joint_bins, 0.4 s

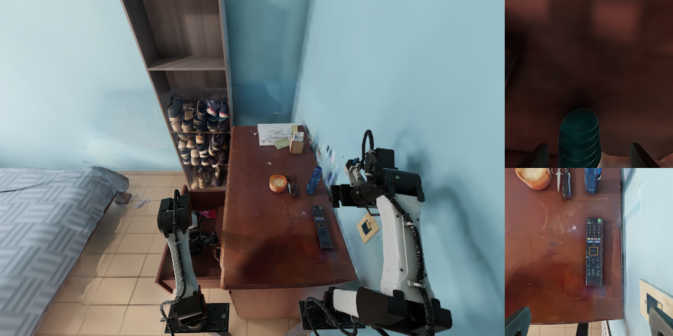R joints -14 77 98 -85 -7 -10, 270 -274 305, 45 1 -89, -3 -100 -2, 94. L joints 14 141 61 -10 -10 91, 309 336 -184, -5 17 -98, -98 -22 1, 65. Camera -96 43 839, 70 -1 -72, -2 -100 0

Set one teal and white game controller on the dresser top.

128 128 128 128 128 128 255 127 138 132 127 127 127 65
